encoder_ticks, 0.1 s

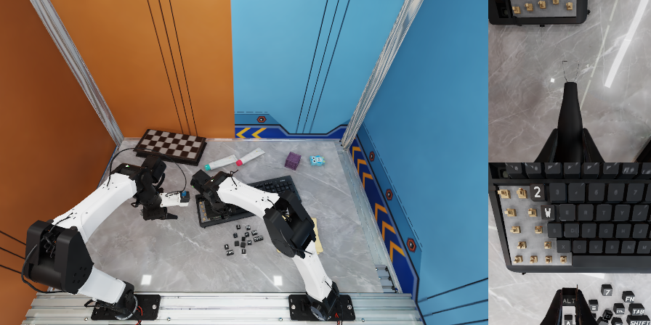R joints 50 122 101 -61 5 35, 295 26 65, 15 3 -99, 25 -97 1, 14. L joints -15 87 71 -68 5 61, 265 222 125, 3 -9 -100, -97 -23 -1, 23. Camera -124 -59 885, 64 0 -77, 0 -100 0
2620,3440,3201,1358,2110,2445,14,1882,3035,2853,1273,2099,2745,23

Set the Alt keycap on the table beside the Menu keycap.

2644,3354,3087,1393,2115,2474,11,1882,3035,2853,1273,2099,2745,0
